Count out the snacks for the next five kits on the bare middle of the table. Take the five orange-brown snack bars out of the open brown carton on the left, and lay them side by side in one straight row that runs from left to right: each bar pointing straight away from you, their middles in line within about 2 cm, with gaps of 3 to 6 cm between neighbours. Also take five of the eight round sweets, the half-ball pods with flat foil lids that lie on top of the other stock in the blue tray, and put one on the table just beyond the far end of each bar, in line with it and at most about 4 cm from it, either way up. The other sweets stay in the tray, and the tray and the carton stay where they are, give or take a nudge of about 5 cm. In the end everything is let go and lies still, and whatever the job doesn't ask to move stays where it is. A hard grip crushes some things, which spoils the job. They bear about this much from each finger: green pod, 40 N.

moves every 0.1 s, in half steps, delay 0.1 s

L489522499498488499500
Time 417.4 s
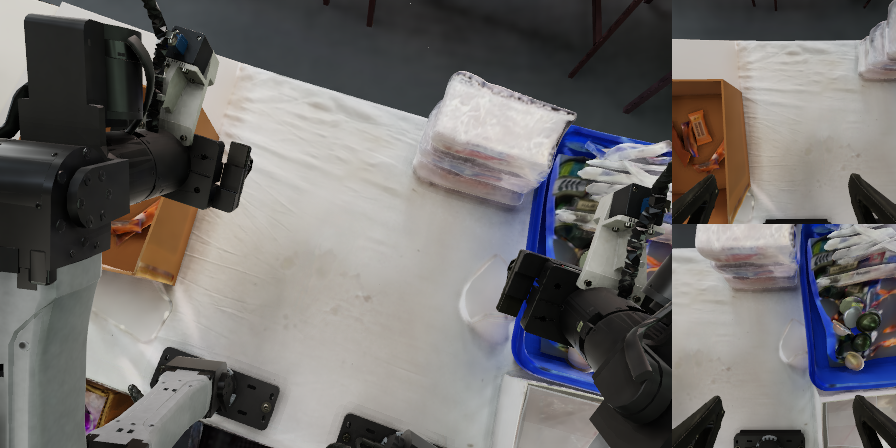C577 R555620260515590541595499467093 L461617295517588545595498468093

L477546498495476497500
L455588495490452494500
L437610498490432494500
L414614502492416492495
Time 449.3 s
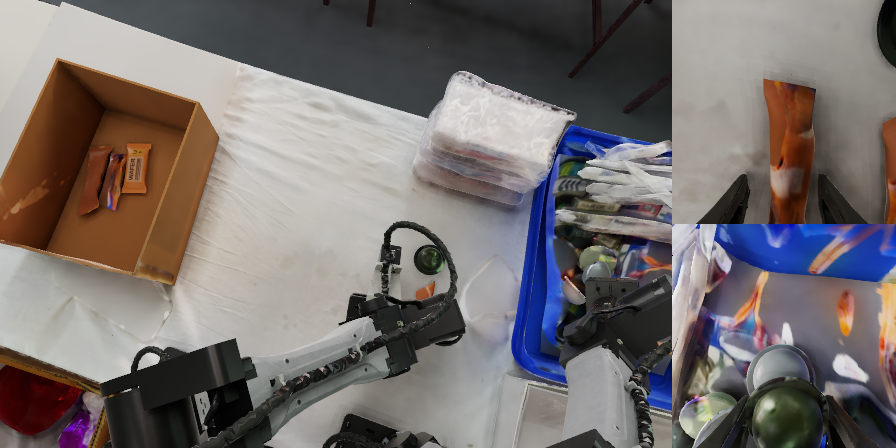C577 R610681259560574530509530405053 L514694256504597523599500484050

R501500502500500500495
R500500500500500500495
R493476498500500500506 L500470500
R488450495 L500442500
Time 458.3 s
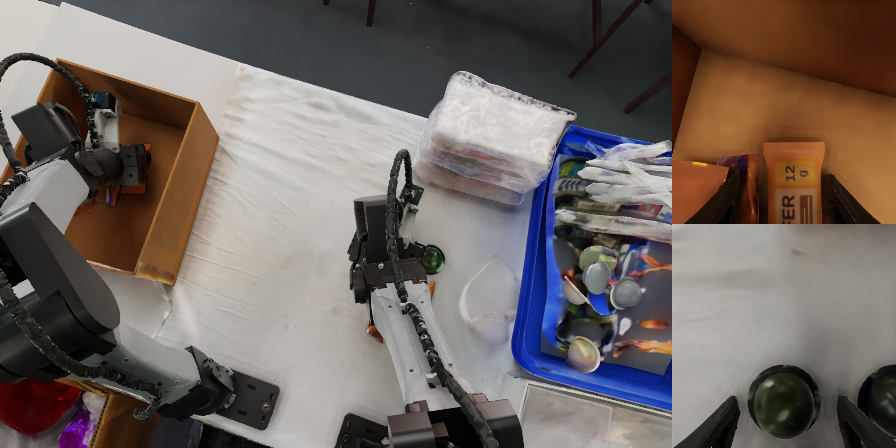C577 R520694285517590539592500460071 L404692323499587549600502499059

L516518465483498492492
L516518465483498492492
L519518468485500491492
L518518473485500491492
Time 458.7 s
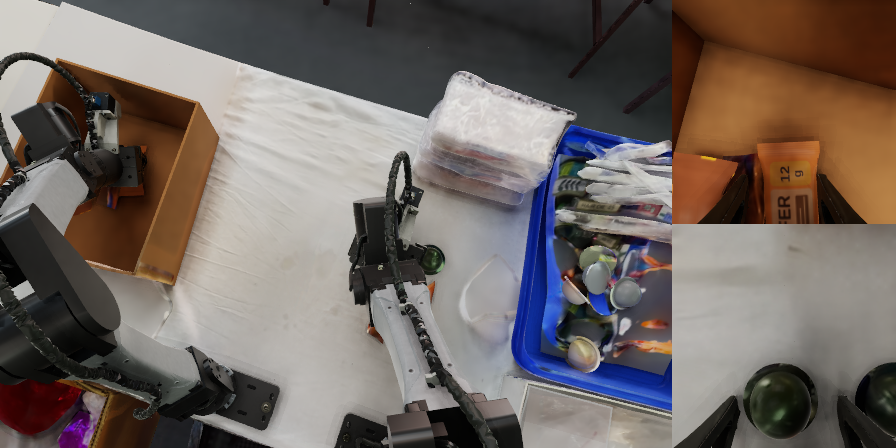C577 R520694284518590539592499460071 L404692322497588547600503499048

L516518475488500493492
L512518476488500493492
L511516480490500494492
L511514480490500494492
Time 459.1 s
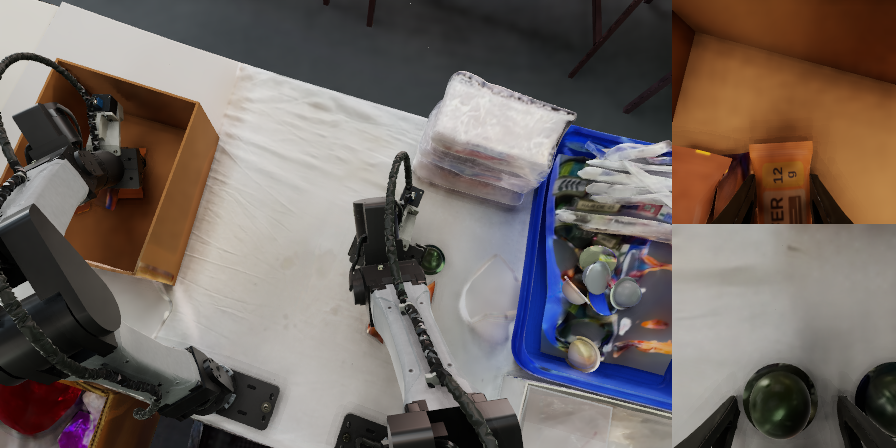C577 R520694284518590539592499460071 L405692321499589545600502499038

L512514482492500494492
L510514483492500494495
L510514483492500494506
R498470501 L510498483490500494500
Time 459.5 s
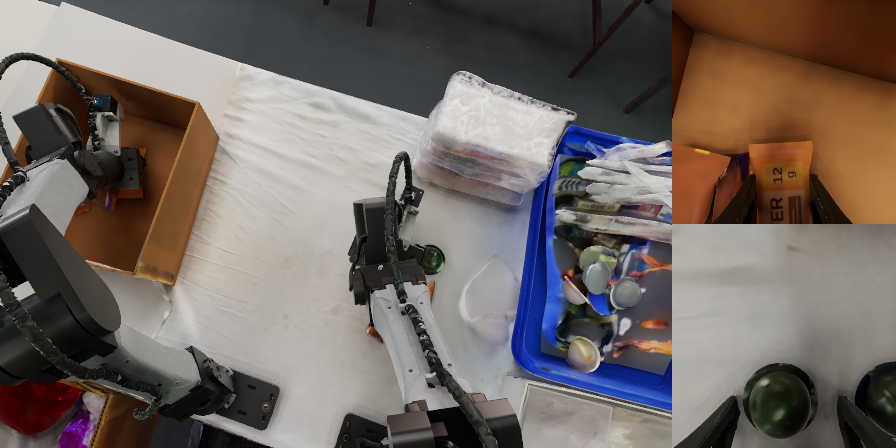C577 R520694284518590539592500460071 L405692321499589545600502499038

R498440501 L512482482491500496500
R499416502 L510452483493500496500
R500404506 L506424490
R500438500 L496410507
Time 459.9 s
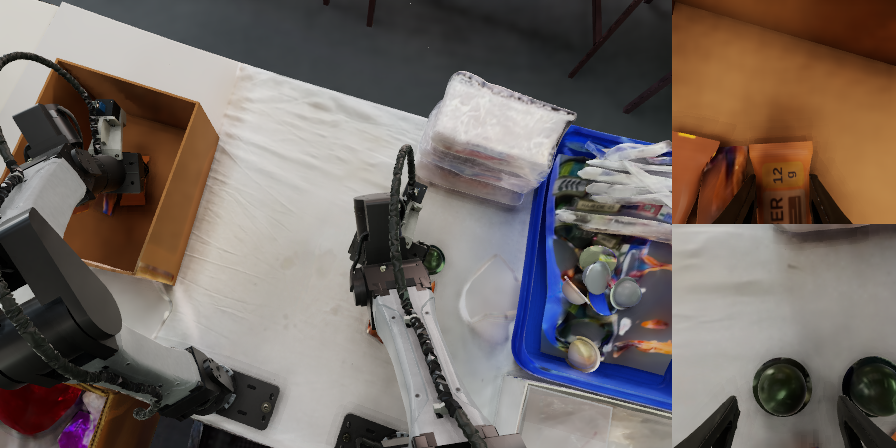C577 R520686285517589541592501460071 L407692316503593537600497499038

R501474489491500498500 L485402531514500507500
R502498485489500499500 L483420538519500509500
R501500489491500498500 L483440536519500508500
R499496498 L484454535519500508500
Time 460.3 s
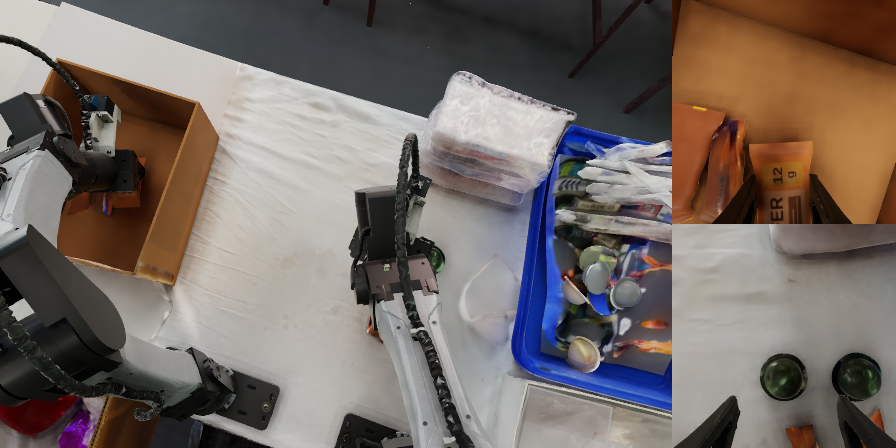C577 R520681284517590540592500460071 L408685314504594533600496500038

R499494502 L482454540521500509500
R499494504 L479452545523502510500
R501498504 L477452547524502512500
L479454545523502510500
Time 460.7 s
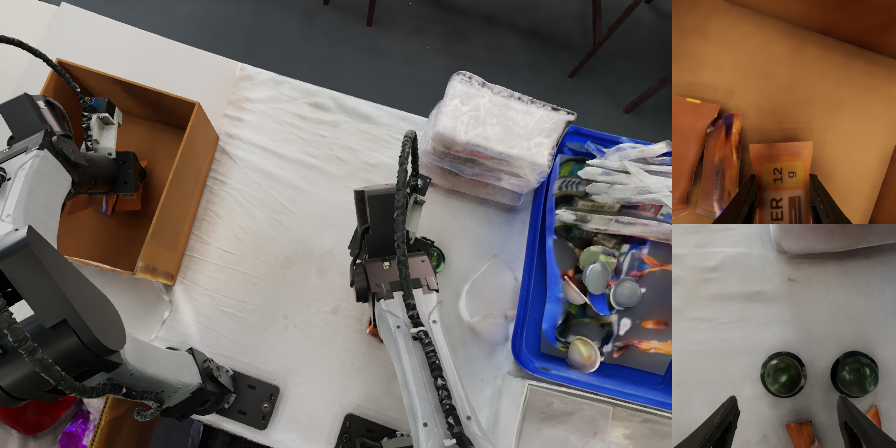C577 R520680284518590539592500460071 L408684313505595532600495500038

R502504499 L483464538521502509500
L490480523514500505500
L497494513506502500500
L502500506
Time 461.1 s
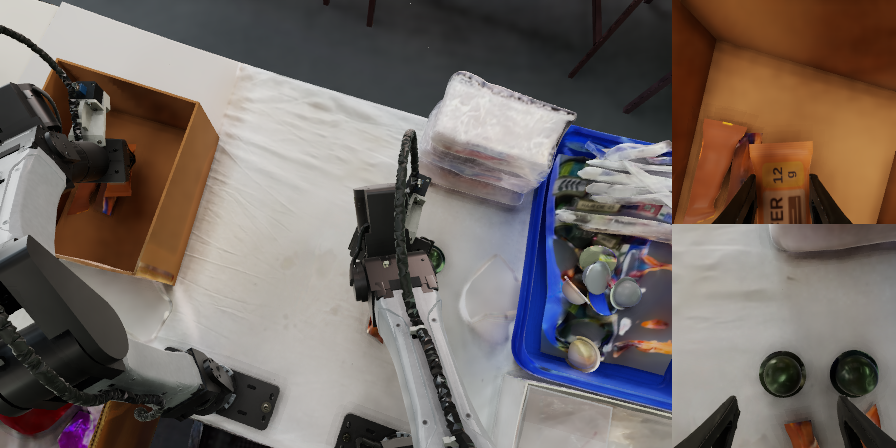C577 R520680284518591539592499460071 L406679318500592540600500500038

hold
L502504501
L502506499
L501506498
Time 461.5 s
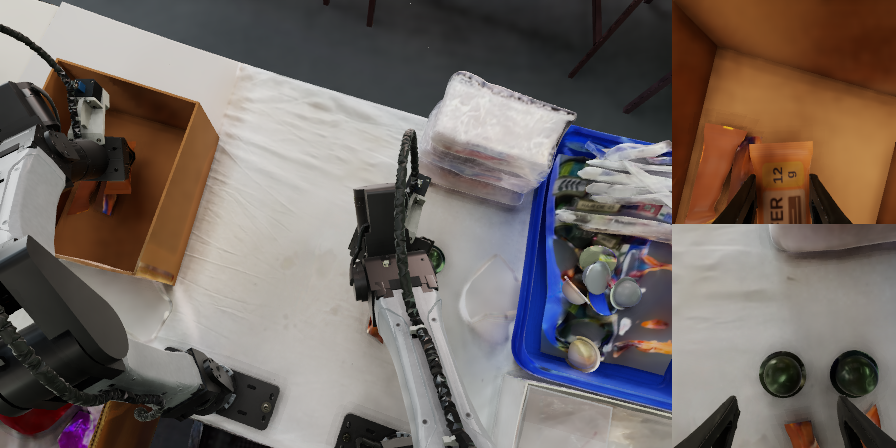C577 R520680284518591538592499460071 L406679319501591541600499499038

L501506498
L501506498
L501506498
L501506498
L499504498
L499506498
L499504498
L501504498
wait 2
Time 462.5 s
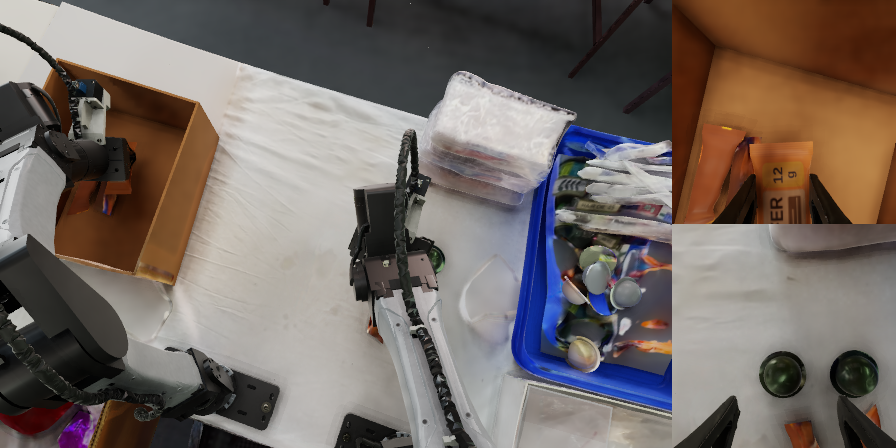C577 R520680284518591538592499460071 L406679319501591541600499499037

hold
R513492494503506503500 L507476496
R526484489502510506500 L513450493
R552468478503518510500 L521398484500504500500
R569452465504524514500 L529352478
R583440455504528515500 L550326464502508501500
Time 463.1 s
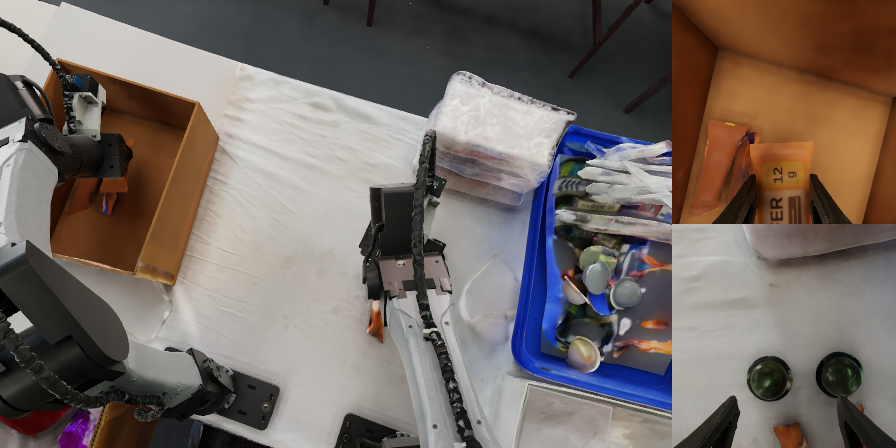C577 R526678283519590538588501453071 L407672318502592540600498499037

R586438448503530518500 L571330446500508500500
R586440448501530520500 L609390413493508498500
R583444447500528523500 L636446390488508495500
R585450446500528523500 L651490375486504495500
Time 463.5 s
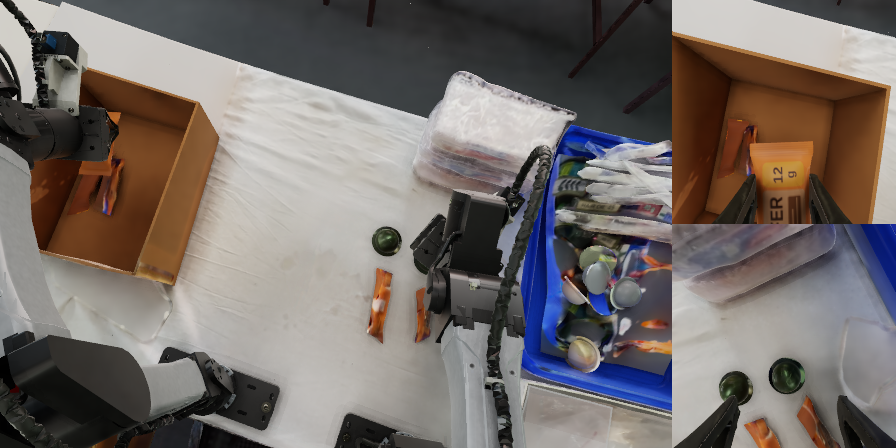C577 R544668277522590537576509435071 L418646314502589546600502492037

R586456448500528525500 L645512375487500497500
R587468454501530527500 L633530384491496498500
R589476462503532528500 L625544393494492500500
R592496472501532529500 L613566402494488502500
